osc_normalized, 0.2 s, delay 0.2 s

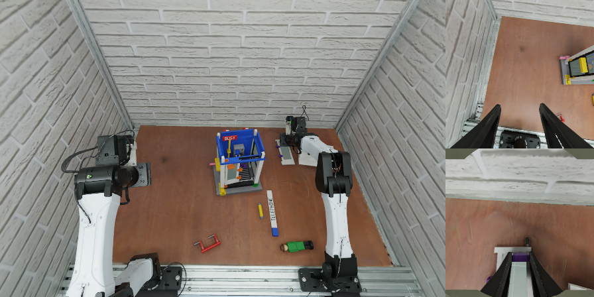R 636 -261 25, 64 5 -76, 6 -100 -1, 25. L 248 338 292, 55 7 -83, 14 -99 0, 58. Camera -121 68 897, 62 0 -78, 1 -100 1

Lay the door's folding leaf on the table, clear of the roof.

[-0.019, -0.002, 0.122, -0.001, 0.014, -0.001, 0.73, 0.000, 0.000, 0.000, 0.000, 0.000, 0.000, -0.32]
